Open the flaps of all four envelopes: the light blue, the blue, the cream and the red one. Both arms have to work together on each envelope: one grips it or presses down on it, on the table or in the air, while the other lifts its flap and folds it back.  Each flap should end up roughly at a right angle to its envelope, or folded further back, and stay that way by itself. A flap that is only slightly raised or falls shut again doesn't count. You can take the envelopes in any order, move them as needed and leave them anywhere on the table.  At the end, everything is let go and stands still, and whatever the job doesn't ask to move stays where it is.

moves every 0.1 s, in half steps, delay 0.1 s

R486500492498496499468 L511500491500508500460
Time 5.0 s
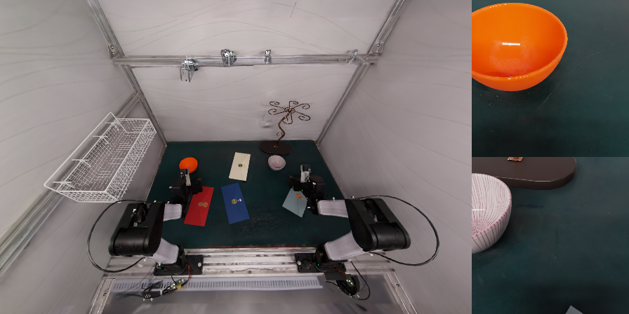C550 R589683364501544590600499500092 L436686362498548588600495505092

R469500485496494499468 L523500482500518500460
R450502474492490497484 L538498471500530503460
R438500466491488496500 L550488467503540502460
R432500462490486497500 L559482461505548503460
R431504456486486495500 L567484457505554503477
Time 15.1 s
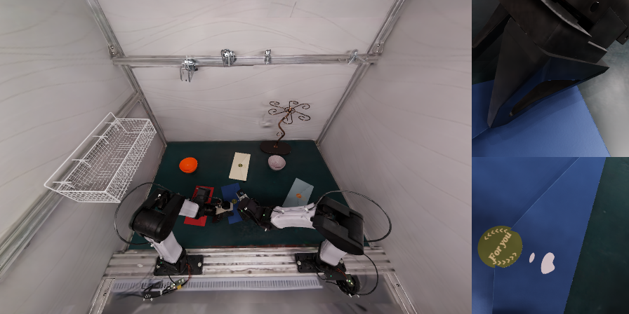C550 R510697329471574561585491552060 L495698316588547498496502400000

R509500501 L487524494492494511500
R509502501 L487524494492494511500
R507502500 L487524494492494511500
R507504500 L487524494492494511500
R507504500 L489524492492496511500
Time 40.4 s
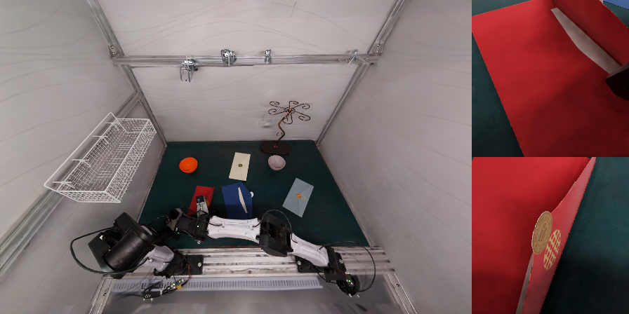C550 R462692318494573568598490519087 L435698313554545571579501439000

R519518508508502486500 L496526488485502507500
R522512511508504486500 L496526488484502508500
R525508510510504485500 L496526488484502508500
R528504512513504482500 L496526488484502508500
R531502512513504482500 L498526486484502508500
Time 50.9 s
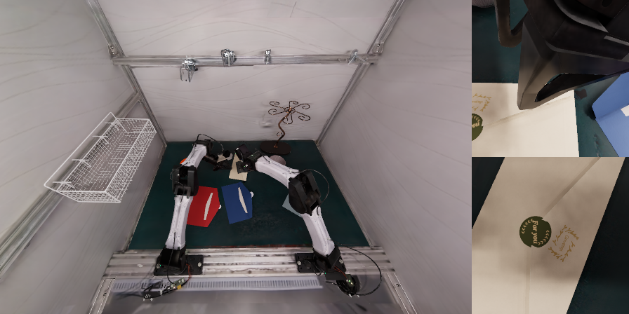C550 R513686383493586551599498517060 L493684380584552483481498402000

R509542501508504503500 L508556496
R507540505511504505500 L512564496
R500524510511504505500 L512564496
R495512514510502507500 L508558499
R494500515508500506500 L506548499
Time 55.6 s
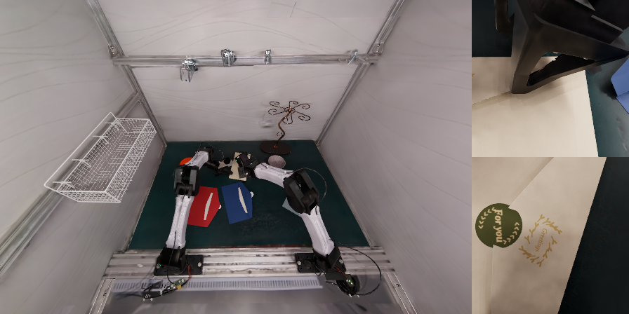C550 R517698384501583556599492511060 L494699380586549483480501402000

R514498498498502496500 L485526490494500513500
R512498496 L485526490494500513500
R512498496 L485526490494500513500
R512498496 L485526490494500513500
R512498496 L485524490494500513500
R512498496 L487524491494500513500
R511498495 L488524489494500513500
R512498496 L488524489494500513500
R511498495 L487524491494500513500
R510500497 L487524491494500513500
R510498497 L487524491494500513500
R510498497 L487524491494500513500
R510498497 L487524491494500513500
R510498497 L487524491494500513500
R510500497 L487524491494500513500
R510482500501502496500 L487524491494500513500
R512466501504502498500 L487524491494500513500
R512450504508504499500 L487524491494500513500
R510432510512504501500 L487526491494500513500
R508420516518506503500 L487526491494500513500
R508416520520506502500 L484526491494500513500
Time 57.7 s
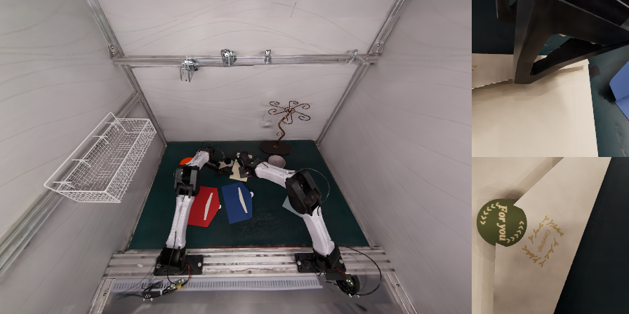C550 R519694382503583555599489511060 L495699379586548482479501402000

R503424524521506505500 L484524491494500513500
R488434528521502512500 L486524492495500511500
R445446525519492525527 L486524492495500511500
R409448521520484538527 L486524492495500511500
R395454521517480542515 L486524492494500513500
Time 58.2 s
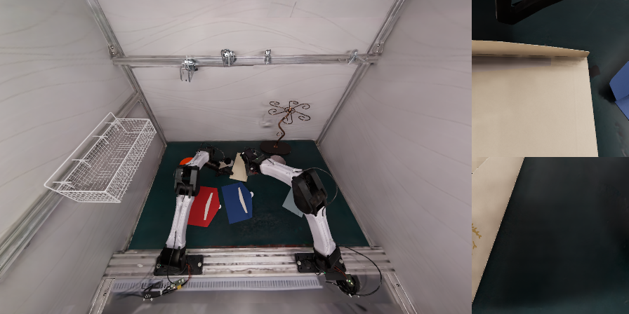C550 R532689382519581555597476502080 L495699379586548482479501402000

R393460520516480543500 L486524492494500513500
R390464520516478543500 L486524492495500511500
R389468522516480543500 L486524492495500511500
R389472522514480542500 L486524492495500511500
R389476522513480544500 L486524492495500511500
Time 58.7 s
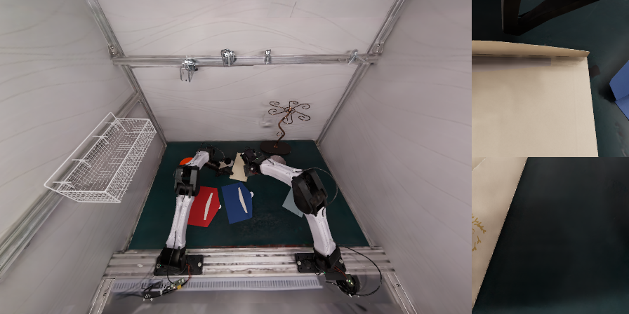C550 R532690382517583554597478503087 L495699379586549482479501402000

R388478524514480542500 L486524492495500511500
R391476523514480542500 L486524492495500511500
R392474524516480540500 L486524492495500511500
R394474525516482540500 L486524492494500513500
R397474525517482539500 L486524492494500513500
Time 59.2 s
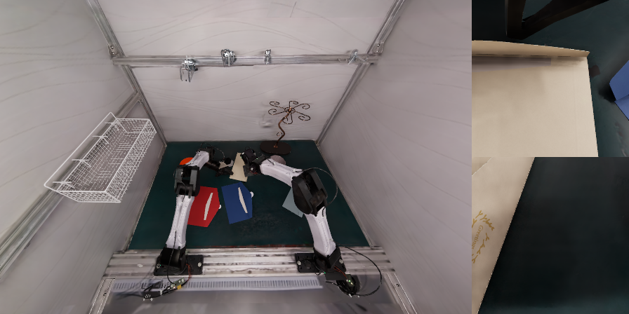C550 R531691381515584553598480504087 L495699379586549482479501402000

R397474525517482539500 L486524492495500511500
R404474525516484536500 L486524492495500511500
R420476527514486532500 L486524492494500513500
R440478529513492526500 L486524492495500511500
R459480530512496521500 L486524492495500511500
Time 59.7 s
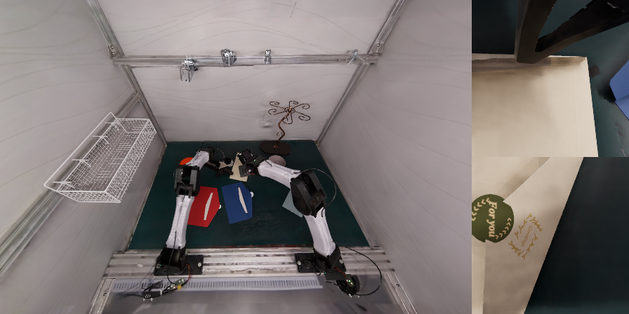C550 R522690381504583555599488510087 L495699379586549482479501402000

R474486523510498514500 L486524492495500511500
R486494517507500510500 L486524492494500513500
R493498510504500505500 L486524492494500513500
R500500507 L486524492495500511500
R503504502 L486524492495500511500
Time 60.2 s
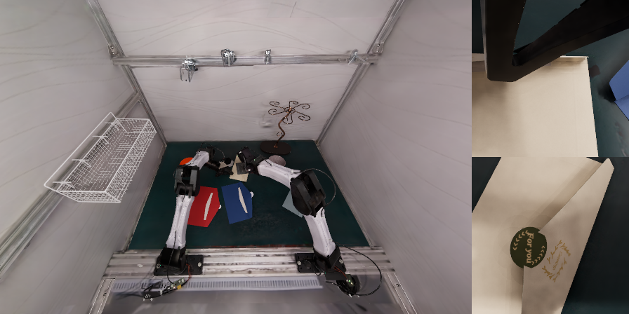C550 R517687384496581559599496512087 L495699379586549482479501402000

R504502501 L486524492495500511500
R504500498 L486524492494500513500
L486524492494500513500
L486524492494500513500
L486524492495500511500
L486524492495500511500
R507512497499502494500 L486524492495500511500
R512524496499504492500 L486524492495500511500
R515536496495504489500 L486524492494500513500
R516546494494504488500 L486524492495500511500
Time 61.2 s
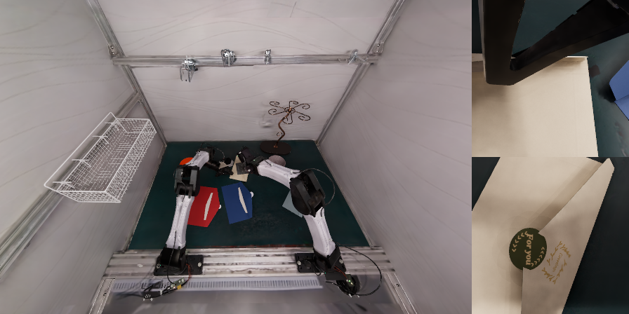C550 R517689385497581559599495511087 L495699379586549482479501402000

R516552494492504487500 L486524492495500511500
R516548492494504488500 L486524492495500511500
R516538494494504491500 L486524492494500513500
R516528494496504492500 L486524492494500513500
R518520495497504490500 L486524492495500511500
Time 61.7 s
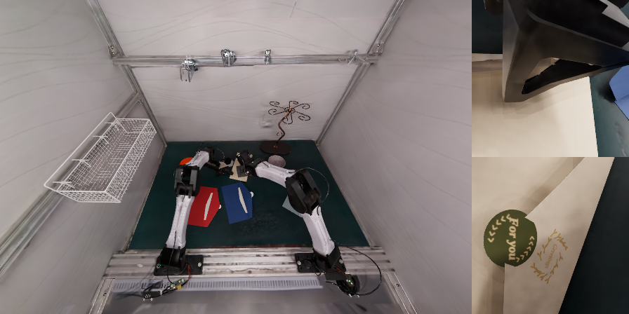C550 R519695384501583556599491511087 L495699379586549482479501402000

R518516495498504489500 L486524492495500511500
R523514495499506487500 L486524492495500511500
R528510495500506486500 L486524492495500511500
R532506496502508484500 L486524492494500513500
R537504497501508481500 L486524492494500513500
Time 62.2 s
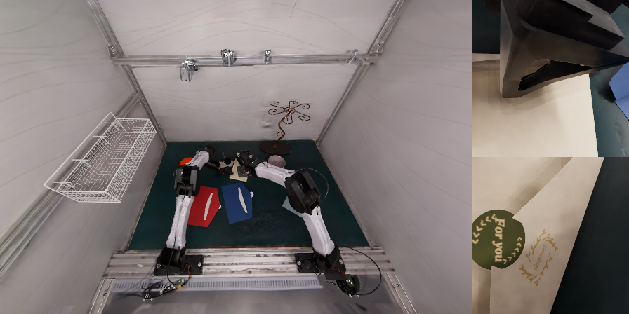C550 R520696385505582558599488509087 L495699379586549482479501402000

R532488496503508485500 L486524492495500511500
R527470497505506489500 L486524492495500511500
R524464497507506490500 L486524492494500513500
R523458499509506491500 L486524492494500513500
R527452500510508490500 L486524492495500511500
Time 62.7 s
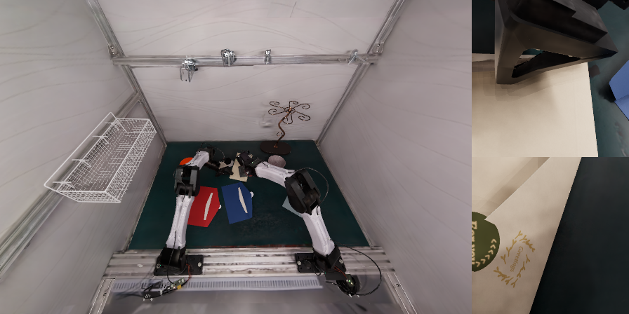C550 R523695385512580559598482505087 L495699379586549482479501402000

R532444500511508488500 L486524492495500511500
R544446511510508490500 L486524492495500511500
R551450521507506493500 L486524492495500511500
R551462514506504495486 L486524492494500513500
R551470507505502496486 L486524492495500511500
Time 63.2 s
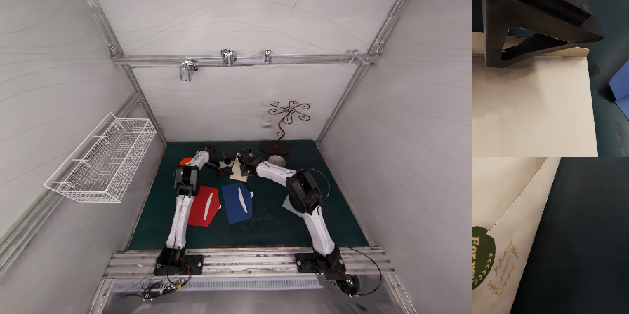C550 R527693386517578560597478502085 L495699379586549482479501402000

R540472496507500497478 L486524492495500511500
R523470495507498497485 L486524492495500511500
R508438499507498500493 L486524492494500513500
R500404503507500500500 L486524492494500513500
R499406504507500500500 L486524492495500511500
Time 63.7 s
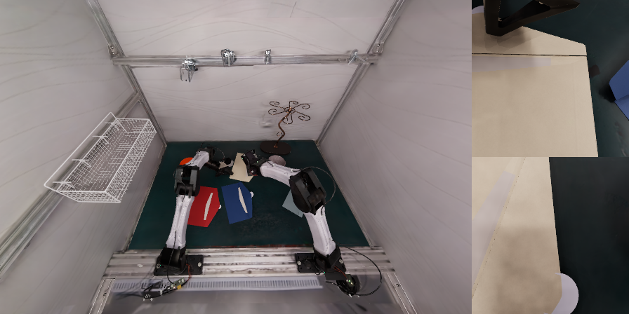C550 R533693386519578559597476501060 L495699379586549482479501402000

R499416504509500501500 L486524492495500511500
R507442497507500500500 L486524492495500511500
R511462495 L486524492495500511500
R511468495 L486524492494500513500
R509468494 L486524492495500511500
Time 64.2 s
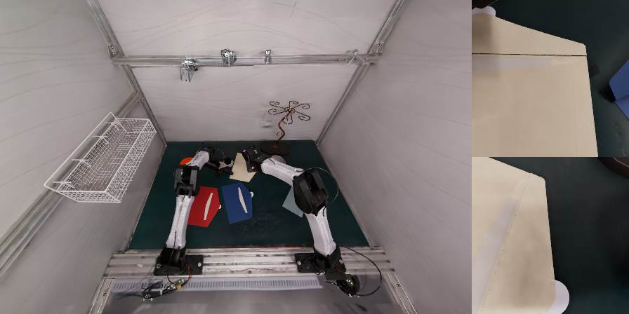C550 R532686387517577561597477501060 L495699379586549482479501402000

R508470496 L486524492495500511500
R507478497 L486524492495500511500
R505494496 L486524492494500513500
R503508495 L486524492494500513500
R502512497 L486524492495500511500
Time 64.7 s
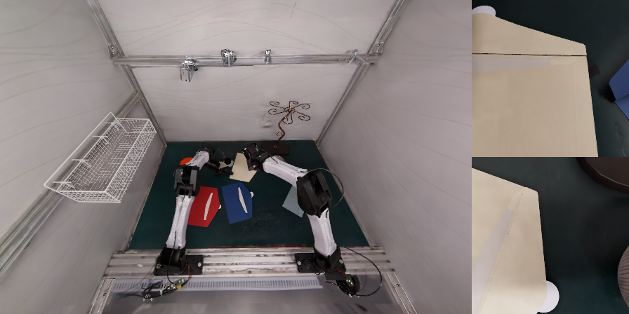C550 R533681387518576563597477500060 L495699379586549482479501402000

R501508498 L486524492494500513500
R499504502 L486524492495500511500
R499504502 L486524492495500511500
R497504500 L486524492494500513500
L486524492495500511500
L486524492495500511500
L486524492495500511500
L486524492495500511500
L486524492495500511500
L486524492495500511500
L486524492494500513500
R512496489497502500500 L486506492494500513500
R525492476496504502500 L486486492495500511500
R541486456494506505500 L486458492495500511500
R550468443496508509500 L486428492493498510500
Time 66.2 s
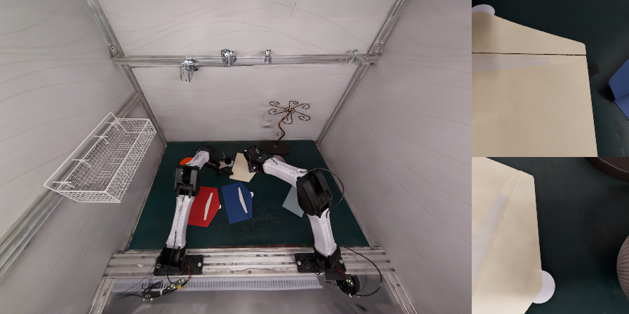C550 R535684384520577560597475501060 L495699379585550482479501402000

R538458461501508513500 L489428495495498507500
R537458462501508513500 L518414485498502499500
R537470458498508513500 L545400478503504492500
R540484450494508513500 L555390475504504491500
R542482451495508514500 L576390465505508489500
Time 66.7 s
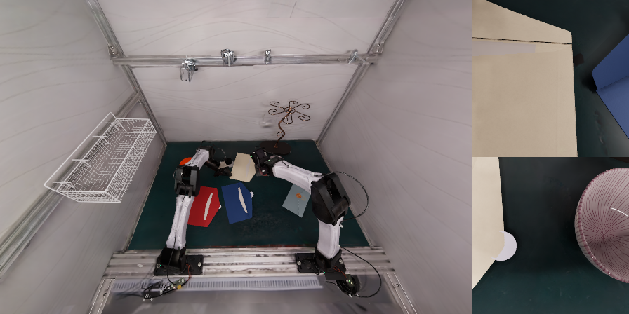C550 R544680375520579558597477497060 L493699376579557477477493403000

R540480450495508514500 L593390465510508483500
R542482447495508514500 L598390469512508479500
R541484446495508514500 L599390474515506476500
R544488445495508514500 L599390484518506474500
R542490444494508513500 L599392482518506474500
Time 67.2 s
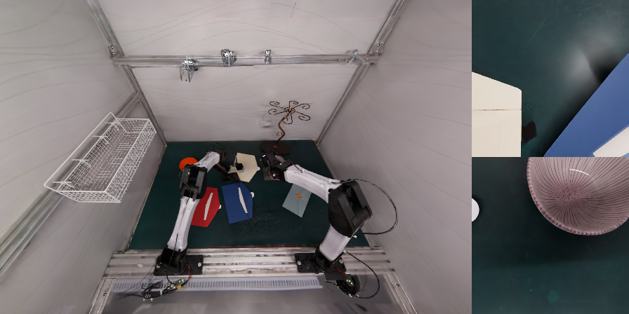C550 R555677364519582554598482493060 L508698363573560467468486406000

R542494444494508513500 L603394479517506473500
R542496444492508514500 L604394478515506472500
R543498442492508514500 L604390481516506470500
R543500442491508513500 L604388481516506470500
R542502441492508511500 L604386478515508469500
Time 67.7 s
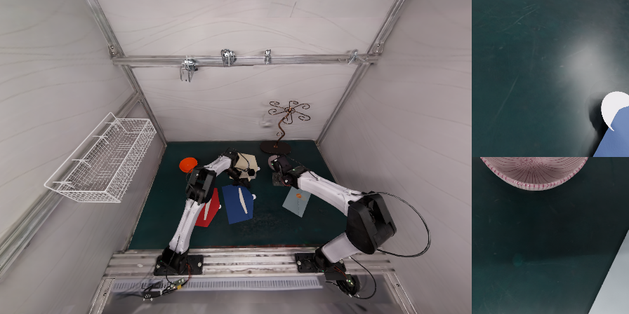C550 R564677355518584551598486488060 L522699354570560462462486409000

R542504441492508511500 L605386476514508470500
R542508441492508511500 L606386475512508469500
R542508441491508513500 L607384473512510469500
R524506458493504510500 L583386490512506469500
R524508458493504510500 L585386491511506466500
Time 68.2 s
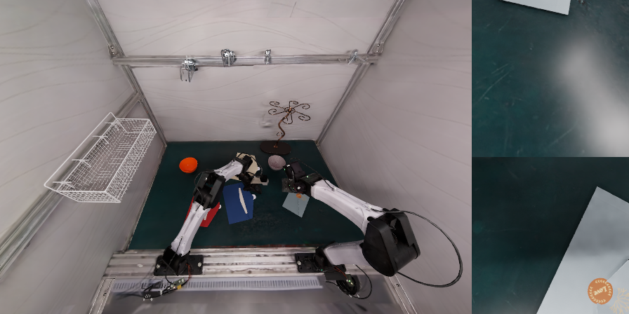C550 R574677344517587547598490483060 L537698345567561457455487412000

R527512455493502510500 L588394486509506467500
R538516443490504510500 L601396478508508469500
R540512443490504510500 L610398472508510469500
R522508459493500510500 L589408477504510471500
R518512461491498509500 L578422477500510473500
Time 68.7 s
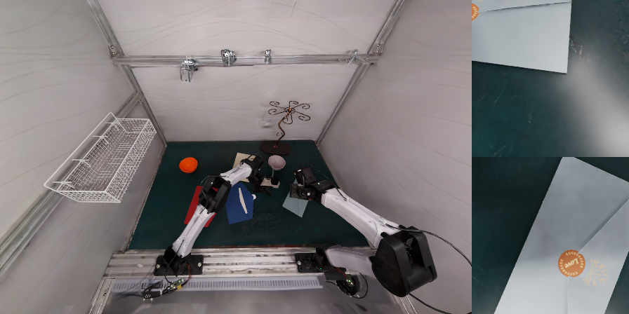C550 R581679336516588544597493477060 L550694339566560456450492414000

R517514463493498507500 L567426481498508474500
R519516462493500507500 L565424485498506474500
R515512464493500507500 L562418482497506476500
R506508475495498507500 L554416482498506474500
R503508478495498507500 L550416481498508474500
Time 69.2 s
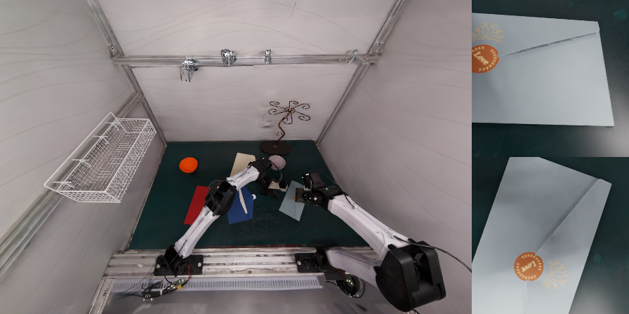C550 R586681331515590541597495475060 L558695336565560454447493415000

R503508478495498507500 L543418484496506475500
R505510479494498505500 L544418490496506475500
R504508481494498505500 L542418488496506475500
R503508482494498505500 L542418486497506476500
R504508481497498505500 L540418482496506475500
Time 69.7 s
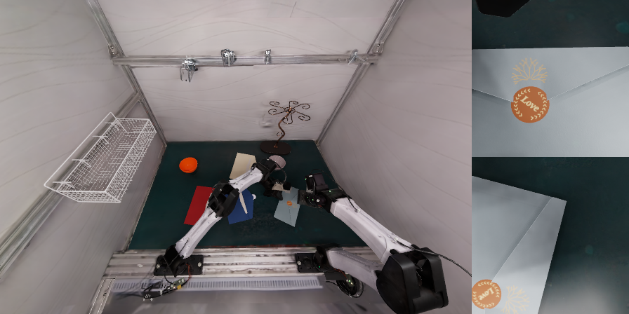C550 R588682328514591540597496474060 L563695333564560453446493416000

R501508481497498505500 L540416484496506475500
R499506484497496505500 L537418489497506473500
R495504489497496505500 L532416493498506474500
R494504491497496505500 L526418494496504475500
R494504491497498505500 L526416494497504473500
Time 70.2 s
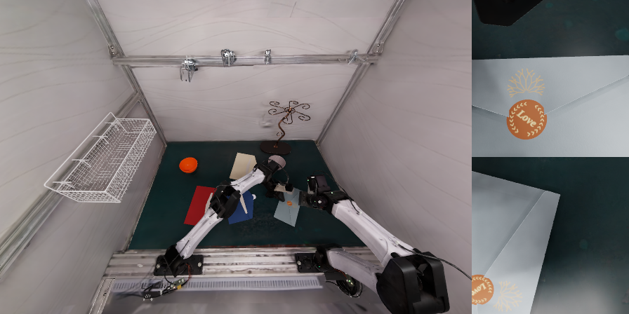C550 R589682327514591540597497475060 L564695332564560452445492417000

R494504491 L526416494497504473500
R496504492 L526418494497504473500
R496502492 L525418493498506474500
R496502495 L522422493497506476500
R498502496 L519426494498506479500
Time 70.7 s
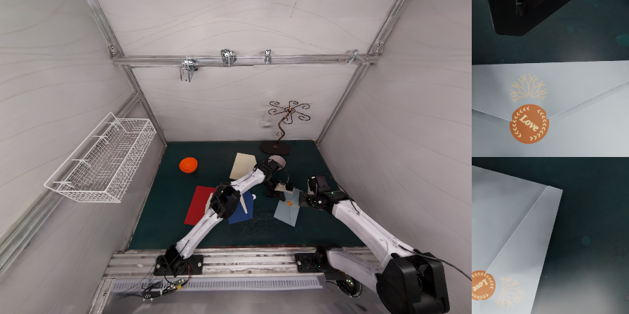C550 R589683326512591539597498475060 L566693332565559452445493417000

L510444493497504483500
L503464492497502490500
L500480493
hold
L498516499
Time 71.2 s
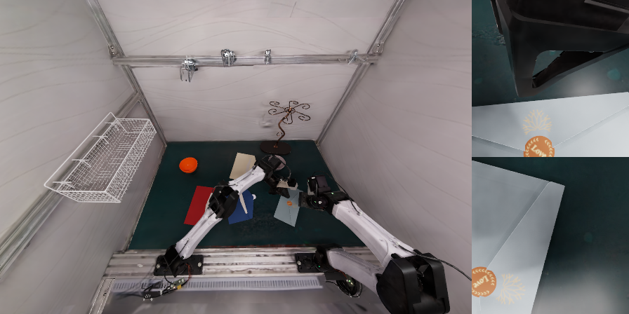C550 R589683325511592538597498475060 L568683332570552451443499418000

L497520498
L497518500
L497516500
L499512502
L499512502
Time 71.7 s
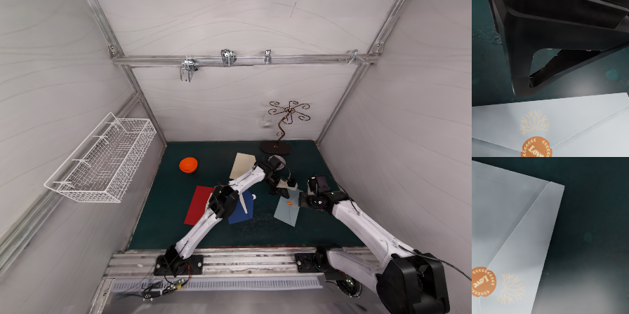C550 R589683325511592538597498475060 L568684331570552450443498418000

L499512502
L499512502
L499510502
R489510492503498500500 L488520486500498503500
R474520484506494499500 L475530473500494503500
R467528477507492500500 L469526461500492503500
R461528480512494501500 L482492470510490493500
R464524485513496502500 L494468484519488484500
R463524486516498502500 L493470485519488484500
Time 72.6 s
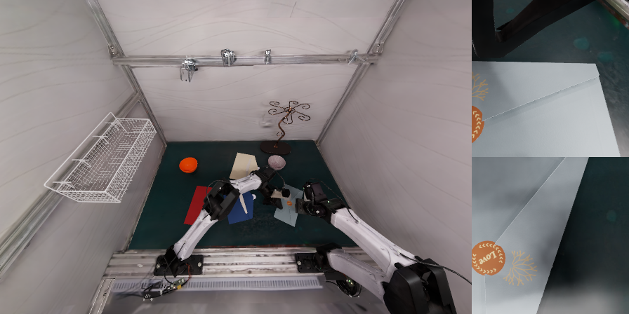C550 R584688320509591540598498482060 L559696321566554448446486417000

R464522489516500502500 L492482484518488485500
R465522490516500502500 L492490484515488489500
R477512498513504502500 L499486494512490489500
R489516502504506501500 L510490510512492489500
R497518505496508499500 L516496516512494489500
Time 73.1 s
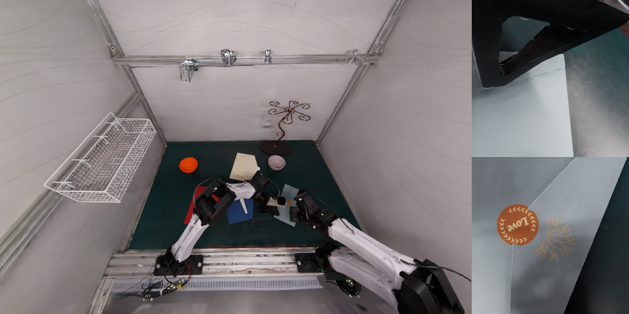C550 R577694315506589545599499488060 L555698314571554454450490414000

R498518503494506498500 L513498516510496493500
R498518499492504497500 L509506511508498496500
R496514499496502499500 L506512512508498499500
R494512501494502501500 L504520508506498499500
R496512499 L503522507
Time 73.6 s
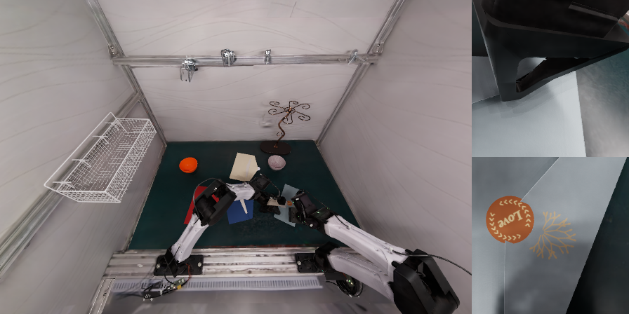C550 R577697314508591541599497486060 L556698316573552456451495413000

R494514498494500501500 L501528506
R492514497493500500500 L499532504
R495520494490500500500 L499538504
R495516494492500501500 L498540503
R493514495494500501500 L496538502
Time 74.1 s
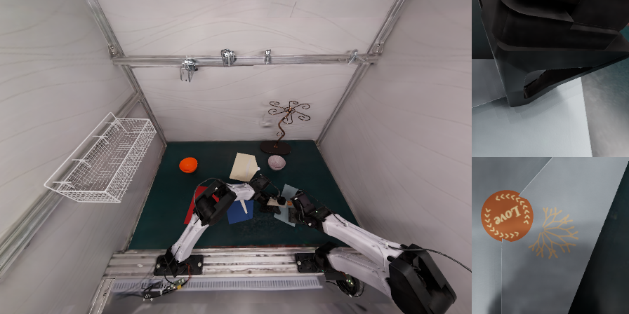C550 R577699314509592538599496487060 L557698316574551456451497413000

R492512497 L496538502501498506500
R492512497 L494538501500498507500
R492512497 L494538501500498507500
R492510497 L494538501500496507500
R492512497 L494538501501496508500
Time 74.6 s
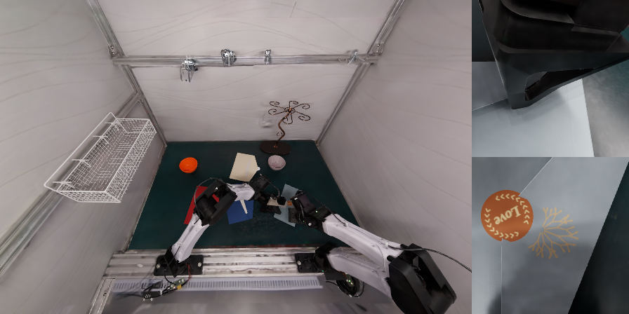C550 R577699314509592538599496487060 L557698316575550456450498413000

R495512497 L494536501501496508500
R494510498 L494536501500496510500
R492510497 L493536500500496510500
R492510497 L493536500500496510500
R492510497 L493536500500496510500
